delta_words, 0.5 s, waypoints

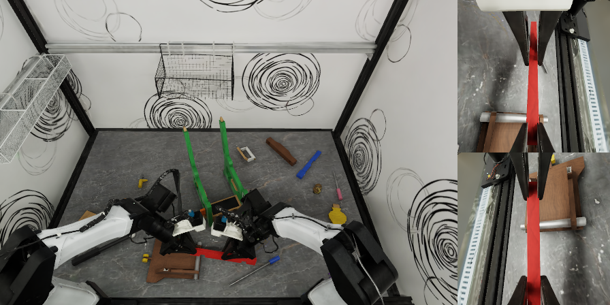R -2 811 273, -71 64 -28, -2 38 93, 13. L -101 789 279, 70 67 -24, 3 -36 -93, 11. Camera 897, 1 77 64, 100 -1 0

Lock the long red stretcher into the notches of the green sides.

R right 9 up 10 away 3 tipaway 0 open 11 L right 0 tipaway 0 close 11
